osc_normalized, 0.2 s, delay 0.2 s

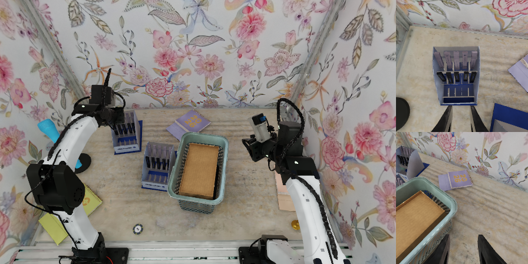R 327 -239 284, 75 42 -51, 49 -87 0, 34. L 498 292 222, 63 7 -77, 12 -99 1, 21. Camera -123 -61 884, 63 0 -78, 0 -100 -1

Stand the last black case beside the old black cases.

[0.000, 0.000, 0.000, 0.000, 0.000, 0.000, 0.27, -0.233, -0.056, 0.103, 0.009, -0.042, -0.071, 0.55]
